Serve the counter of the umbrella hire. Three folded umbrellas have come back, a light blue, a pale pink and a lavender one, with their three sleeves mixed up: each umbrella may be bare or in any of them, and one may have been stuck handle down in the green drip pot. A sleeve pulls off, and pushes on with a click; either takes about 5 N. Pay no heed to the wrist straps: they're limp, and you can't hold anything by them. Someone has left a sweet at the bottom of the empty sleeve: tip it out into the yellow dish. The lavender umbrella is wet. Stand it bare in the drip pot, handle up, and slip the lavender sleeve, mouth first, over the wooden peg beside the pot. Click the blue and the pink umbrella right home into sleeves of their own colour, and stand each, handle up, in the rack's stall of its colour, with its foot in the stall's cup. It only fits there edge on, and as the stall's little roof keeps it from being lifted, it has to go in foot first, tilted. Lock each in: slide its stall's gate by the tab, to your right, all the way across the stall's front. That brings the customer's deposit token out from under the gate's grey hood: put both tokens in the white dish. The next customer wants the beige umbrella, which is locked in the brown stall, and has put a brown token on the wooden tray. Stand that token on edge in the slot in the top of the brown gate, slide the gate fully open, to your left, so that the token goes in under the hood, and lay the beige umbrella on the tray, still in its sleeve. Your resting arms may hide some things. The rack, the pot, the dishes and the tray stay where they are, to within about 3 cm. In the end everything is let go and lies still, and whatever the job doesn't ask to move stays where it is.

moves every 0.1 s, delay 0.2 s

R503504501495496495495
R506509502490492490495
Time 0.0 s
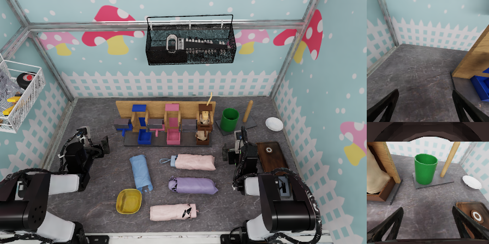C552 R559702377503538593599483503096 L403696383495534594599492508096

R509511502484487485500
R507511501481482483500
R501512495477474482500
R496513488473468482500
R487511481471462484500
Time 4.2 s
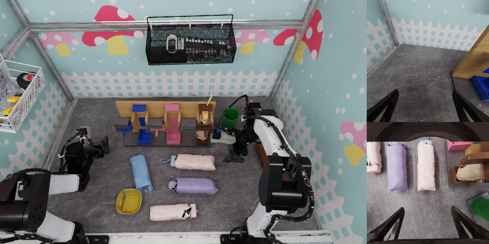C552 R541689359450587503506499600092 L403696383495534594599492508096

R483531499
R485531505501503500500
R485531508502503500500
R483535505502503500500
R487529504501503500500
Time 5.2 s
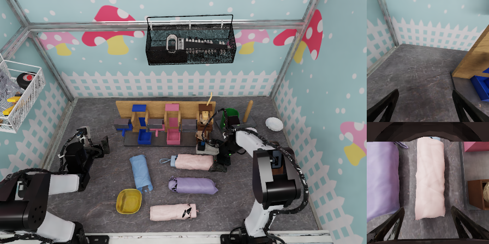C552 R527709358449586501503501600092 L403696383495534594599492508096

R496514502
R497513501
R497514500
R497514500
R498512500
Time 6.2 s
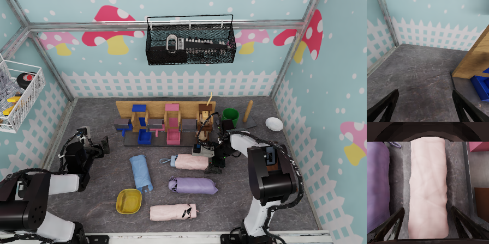C552 R524715359449586503504499600092 L403696383495534594599492508096

R502506498
R502506497
R502506497
R502506498
R502506498
R502506497
R502506497
R502506498
R502506497
R502506497
R502506497
R502506498
R502506498
R502505498
R502505499
R502505498
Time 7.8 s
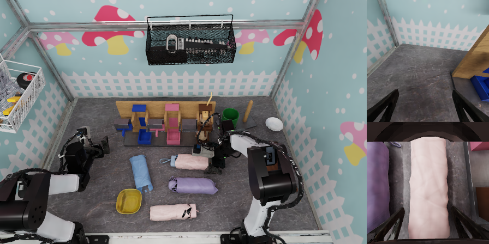C552 R524715359449586503505500600092 L403696383495534594599492508096

R502504499
R502504498
R502504499
R502504499
R502504499499501498460 L500500500500500500470
R502504499499501498460 L500500500500500500470
R502504499499501498460 L500500500500500500485
R502504499499501498460
R502504499499501498460
R502504499500501498460
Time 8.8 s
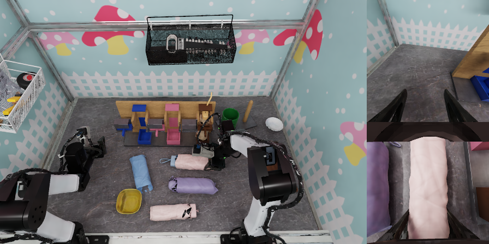C552 R524715359449586503505500600058 L403696383495534594599492508067

R506480498 L511489496499502492500
R510456498 L522478491499504485500
R507437496499502502490 L534464483498506477500
R502422495501503508490 L542456479497508472500
R488432490499505517490 L551458471492509466500
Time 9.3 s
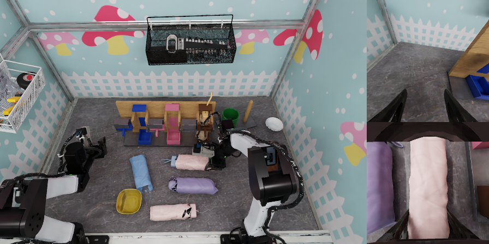C552 R525712358451587500506503600058 L406693381499535594599486507067

R476446483496507524490 L558464465487509462500
R464457476492507531490 L566472460482509461500
R459458475491508535490 L568478458479509462500
R460455476491507536490 L567483462477506466500
R461450480493506537490 L564485465477504470500
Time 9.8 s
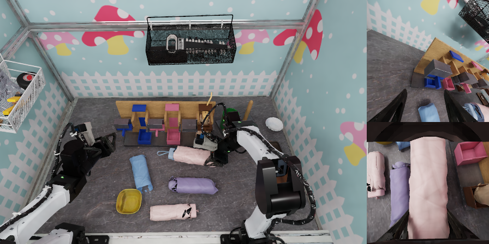C552 R521696353439579500513510599058 L429673370526533591585447494067

R470455489498504530490 L559485469479501474500
R479463495501502522490 L554483472481498477500
R486469501504500516490 L548484474482497480500
R489474502505499513490 L544483475484496482500
R490476501506498511490 L533485479487495485500
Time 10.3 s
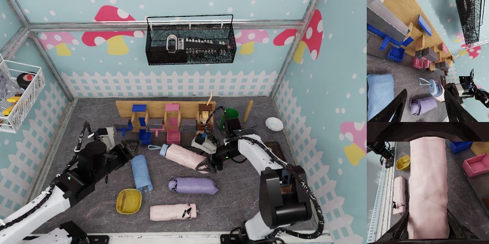C552 R513690346422562498518526595058 L459666355551540576561421500067

R491476501506498511490 L525487484489495488500
R491477501506498511490 L514492496493494492500
R492477501506498511490 L508496504496494495500
R492477501506498510490 L503497506498495497500
R492477501506498510490 L501493505500496498500
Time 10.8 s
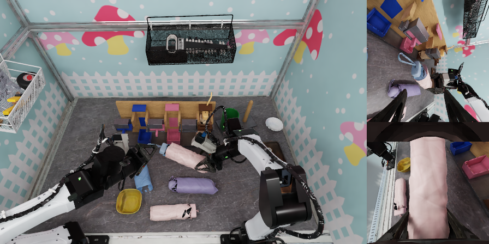C552 R512689346421561498518527594058 L473663347558543570549414513067

R492477501506498510490 L501488504502497497500
R492477502506498510490 L501487503502498497500
R492477502506498510490 L501488503502498498500
R492477502506498510490 L501488503502499498500
R492477502507498510490 L501488503502499498500
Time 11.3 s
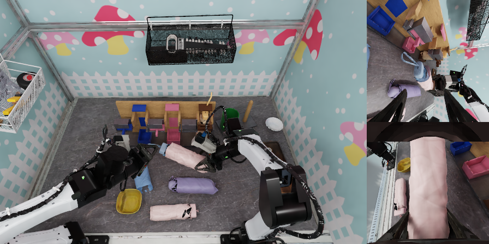C552 R512689346421561498518527594058 L473665347556545570548414516067

R492477502507498510490 L501488503502499498500
R492477502507498510490 L501488503502499498500
R492477502506498510490 L501488503502499498500
R492477502506498510490 L501491502
R493479501506498509490 L500496501
R493480502506498509490
R494480502506499508490
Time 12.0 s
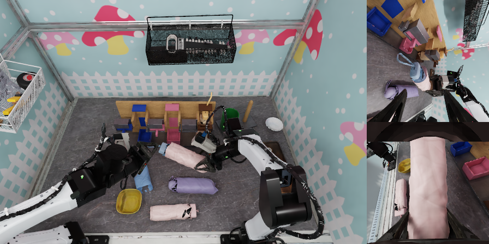C552 R512688346420560497518528595058 L474662348557543571547413515067

R494480502506499508490
R494481501505499508490
R494482501505498508490
R494482500505498508490
R494482500504498508490
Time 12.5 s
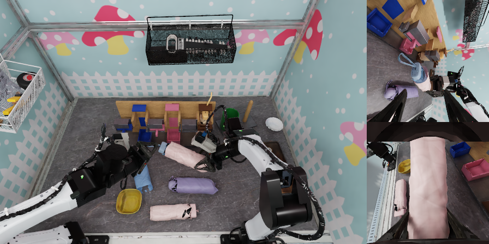C552 R512688346420559498517526595058 L473662348556542571547413515067

R494483500504498508490
R494483501504498508490
R494482501505498508490
R494483501505499508490
R494483501505499508490
R494483501505498508490
R494483500504498507490
R494483500504498507490
R494483500504498507490 L506504507
R494483501505498508490 L510507512
R494483501505498508490 L513509516
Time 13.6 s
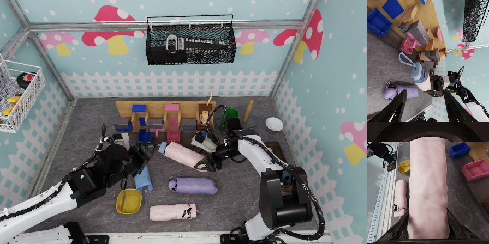C552 R511688347419559498517526595058 L473662348556543571547413515067

R494483501505498508490 L510504511
R494483501504498507490 L508499510502501497500
R494483500504498507490 L507496510502501497500
R494483501504498507490 L508498511502501497500
R494483501505498507490 L508500510
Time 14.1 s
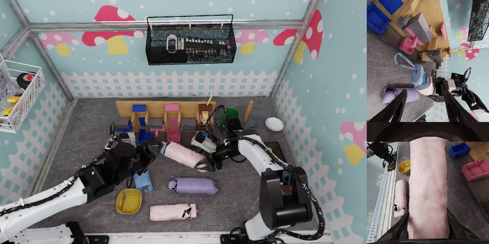C552 R511688347419559498517526595058 L477667352555544571548414517067

R494483501505498508490 L507500509
R494483501505498508490 L506500509
R494483501505498507490 L506499509
R494483501505498507490 L505499507
R495483501504499507490 L503498505
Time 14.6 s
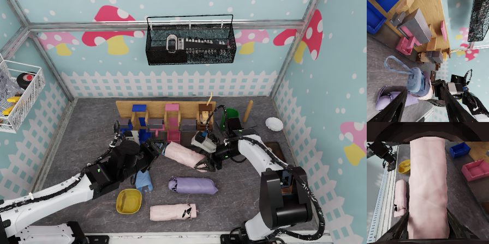C552 R511688347419559498517526595058 L480668355556544571547413516067

R495483501505498507490 L503497503
R494483501505498507490 L502497503
R495483501505498507490 L502497503
R494483501505498507490 L502497502
R494483501505498507490 L502497502
R494483501505498507490 L502497502
R495483501505498507490 L502497502
R495483501505498507490 L502497502
R495484501505498507490 L502497502
R495484501505498507490 L502498502
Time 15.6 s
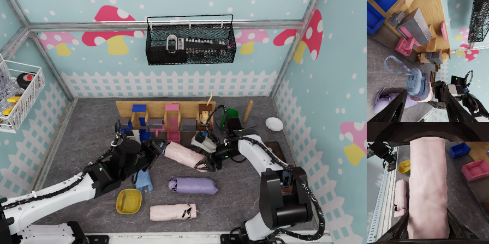C552 R511687347419559498517526595058 L480668356556543571547413516067

R495484501505499507490 L501499501
R495484501504498507490
R495484500504498507490
R495485500504498507490
R495485501504498507490
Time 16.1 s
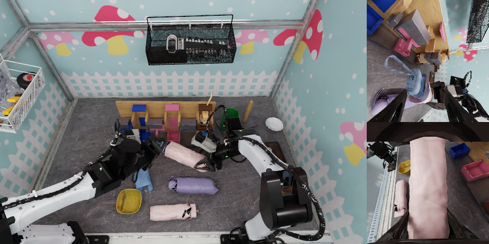C552 R511687347419559499517526595058 L480668356556542571546412516067

R495485501504498507490
R495485501504498507490
R495485501504498507490
R495485501504498507490
R495485501504498507490
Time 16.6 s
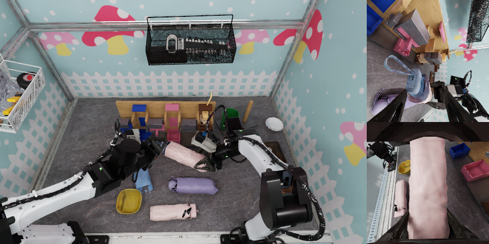C552 R511687347419559499517526595058 L481668356556542571546413515067

R495486500504498506490
R495487500504498505490
R497491500503499503490
R499496502
R500499502
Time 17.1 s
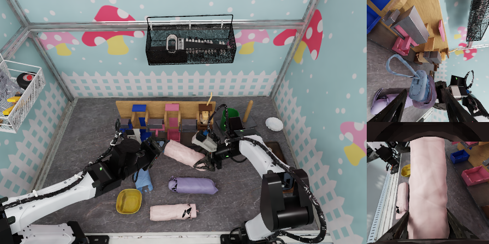C552 R510684346416554499515525596058 L481668356558542570546412514067

R500500502
R500501502
R500501502 L499500500500499500460
R500501502 L499500500500499500460
R500501502 L499500500500499500460
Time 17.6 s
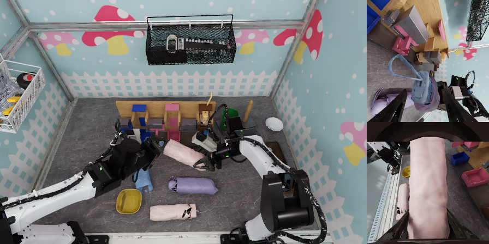C552 R510683346415553499514525596058 L481668356557542570546412515057

L501500499499501500472
L502501498499501500480
L502501498499501500485
L502501498499501500485
L502501498499501500485
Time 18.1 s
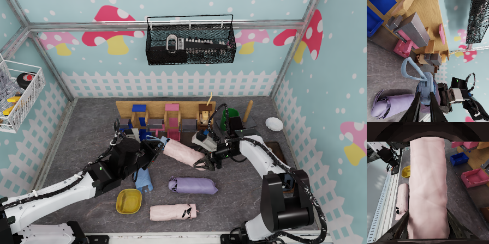C552 R510683346415553499514524596058 L480668357555542572546412515016

R505503499 L492497500
R509505498 L483492503
R515508496 L471486505
R520511496 L460480507
R520513495 L461481507
R522515492 L462481507
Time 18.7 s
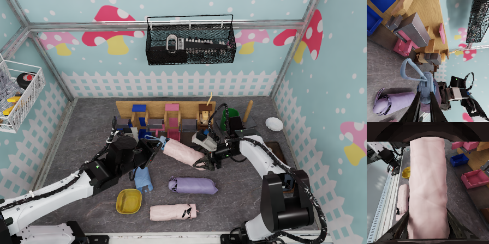C552 R510683347414552500514524596058 L477666358558542569545412516016

R522518488497499498490 L465484505
R522520487495499498490 L464484506
R523521486494500498490 L460481506502500503490
R523522486493499499490 L461481504502501503490
R522523485492500499490 L464481503502501503490
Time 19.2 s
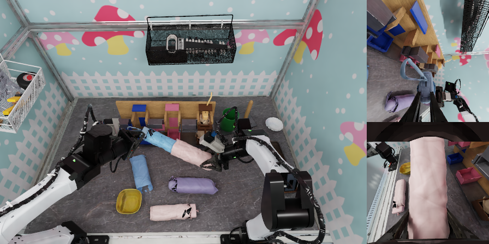C552 R517684347415553503514517597058 L462659363557542571544412517016

R524525487493501496490 L470471500507500503490
R526528488493502492490 L481455495513501500490
R530531489492504490490 L486440494519500499490
R525530489491503490490 L491444495518501497490
R527533489491504487490 L487444496519498498490
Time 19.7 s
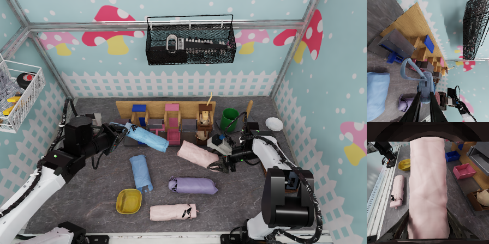C552 R524686347415552506515514598058 L448655365550545574549415519016

R529534490491506484490 L484446495519496499490
R535537492492508482490 L481441493520495499490
R531532492493507484490 L483445494519495499490
R532530493493507483490 L481442492520494499490
R533529493493508483490 L480443490520493499490
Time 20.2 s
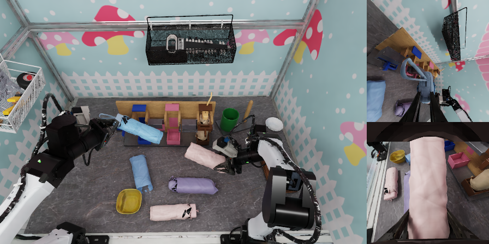C552 R532691348421560511522511597058 L443641364548534581549413508016

R537531494493510482490 L477439488521492500490
R532529492492509484490 L481445489519493499490
R533528492492509484490 L480444486519493499490
R535528491492510483490 L479445483520492499490
R540529491492512482490 L475442480521491500490
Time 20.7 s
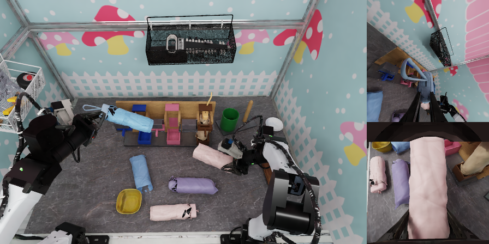C552 R540695350431569519531505595058 L436628362541522589550414498016

R534527490492510485490 L479447482519493500490
R532530490492509486490 L478445480519492500490
R532534489491509486490 L478446477519492500490
R533536488491510486490 L477447474519491500490
R530532489492510487490 L479452476518492499490
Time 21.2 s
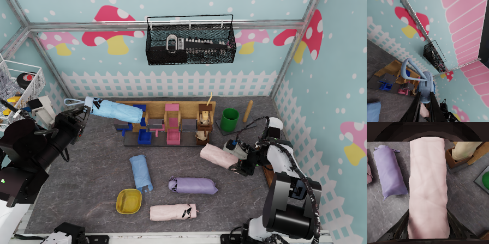C552 R549699351442577526540499592058 L429615357533509594553416490016

R523532489492508490490 L481455477517493499490
R517531488492506492490 L484460479516493499490
R514531488491505493490 L485462480515494499490
R513530487491505494490 L487463480514495499490
R513529487490504495490 L489464481514496499490
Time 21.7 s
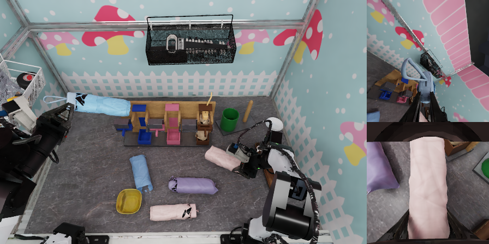C552 R554705351449581530544495589058 L423605351525499597555418485016

R512529485490504495490 L490466482513496499490
R511528485489504496490 L491470483512496499490
R511527484489504496490 L491471484512496499490
R511527485489504496490 L491471484512497498490
R511527484489504496490 L491471484512497498490
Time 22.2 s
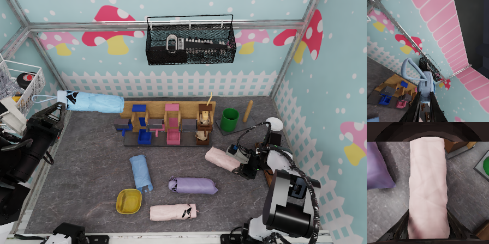C552 R555708352450581531545493589058 L420601348521493598557420482016

R511526483489504496490 L493471485511498498490
R511524483489504496490 L495472485511499498490
R511523483489504496490 L496475487510499498490
R510523483489504496490 L496479489509499498490
R510523483489504496490 L496479490509499498490
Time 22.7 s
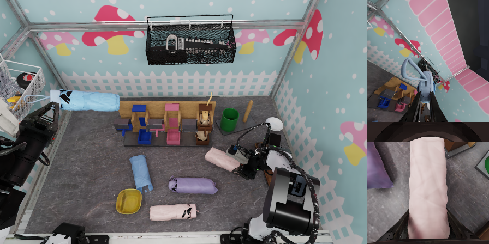C552 R555709352450581531545493589058 L418598345519489598557421480016

R510523482489504496490 L496479489509499498490
R510522482489504496490 L496479490509499498490
R510522482489504496490 L496479490509499498490
R510522482489504496490 L496479489509499498490
R510522482489504496490 L496479489509499498490
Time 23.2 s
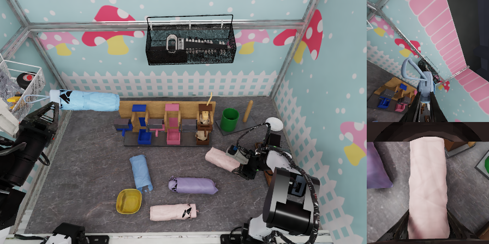C552 R555710352451581531545493589058 L418598345519489598557421480016

R510522482489504496490 L496479489509499498490
R510521483489504496490 L497479489509499498490
R510521483489504496490 L497479489509499498490
R509518485490504496490 L497480491508499499490
R508515487491503497490 L497481492508499499490
R508515487492503497490 L498482493508500499490
R507514487492503497490 L499483493507500498490
R507514487492503497490 L499482493507500498490
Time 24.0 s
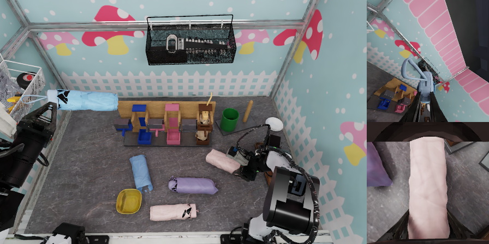C552 R556711351452582530546495589058 L418597344518488598558421480016

R507514487492503497490 L499482493507500498490
R507514488492503497490 L498483493507500498490
R507514488492503497490 L498483494507500498490
R507514488492503497490 L499484494507500498490
R507513488492503497490 L499484494507500498490
R507513488492502497490 L499484494507500498490
R505512489493502498490 L499484494507500498490
R504510490494502498490 L499484494507500498490
R504509490494502499490 L499484493507500498490
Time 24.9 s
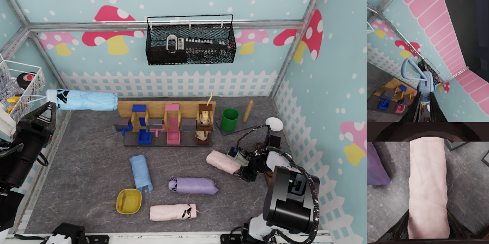C552 R556712351453583529547495588058 L418596344518488598558421480016

R504509490494502499490 L499484494507500498490
R505510489494502499490 L499484494507500498490
R505512487494501499490 L499484494507500498490
R505514485494501499490 L499484494507500498490
R504513486495501498490 L499484494507500498490
R504511489496500498490 L499485494507500499490
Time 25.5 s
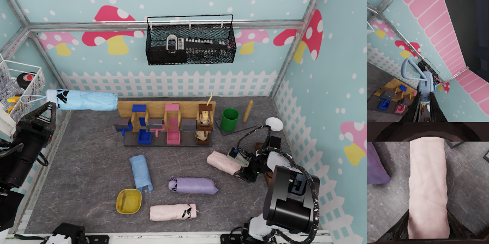C552 R557713350453584528548497588058 L417596344518488598558421480016

R504508493497500498490 L499487494506500499490
R505506495497500498490 L499491496504500499490
R504506494497500498490 L500495498
R504506494497500498490 L500498499
R504506494497500498490
